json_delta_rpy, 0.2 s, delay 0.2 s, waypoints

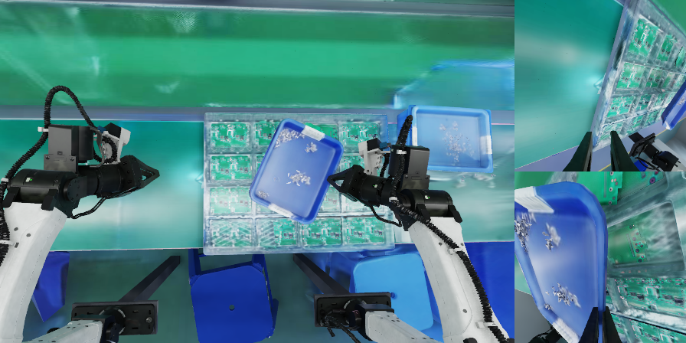R 342 -234 120, 24 54 -81, -34 -73 -59, 4. L 355 193 139, 14 -55 -82, 24 -79 57, 17. Camera 295 -2 816, 10 -7 -99, -1 -100 7

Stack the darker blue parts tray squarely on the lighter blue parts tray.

{"right": {"position": {"x": -3.4, "y": -55.5, "z": 15.2}, "rotation": {"roll": 1.0, "pitch": 0.7, "yaw": -8.6}, "grip": 0.00}, "left": {"position": {"x": 11.6, "y": 23.8, "z": 24.1}, "rotation": {"roll": -0.1, "pitch": -1.2, "yaw": 4.5}, "grip": 0.19}}
